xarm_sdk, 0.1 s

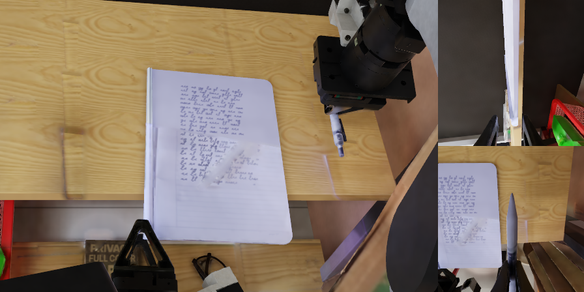R 414 -317 125, 17 -2 -99, -5 -100 1, 9. L 309 -105 8, 100 -6 -8, -8 2 -100, 29. Camera -8 -17 683, 53 -23 -81, -11 -97 21
right.set_servo_cartesian([413.8, -317.0, 125.3, 179.4, -9.6, -3.0])
right.set_gripper_position(83)
left.set_servo_cartesian([309.4, -105.4, 8.1, -94.6, 1.0, -93.5])
left.set_gripper_position(262)

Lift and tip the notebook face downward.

right.set_servo_cartesian([415.5, -316.1, 129.9, 180.1, -10.5, -2.9])
right.set_gripper_position(28)
left.set_gripper_position(251)
